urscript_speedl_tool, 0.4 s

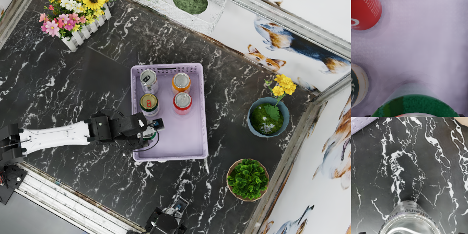R -9 1331 -69, 30 84 45, 84 -1 -54, 70. L -95 1380 205, 51 85 11, 21 0 -98, 65. Camera 1483, 0 98 18, 100 0 0

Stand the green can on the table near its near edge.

speedl(in_tool([0.175, -0.019, -0.022, 0.05, 0.04, -0.08]), a=5) # right
rq_move(60) # right
speedl(in_tool([0.098, -0.003, -0.180, 0.00, 0.02, 0.00]), a=5) # left
rq_move(186) # left
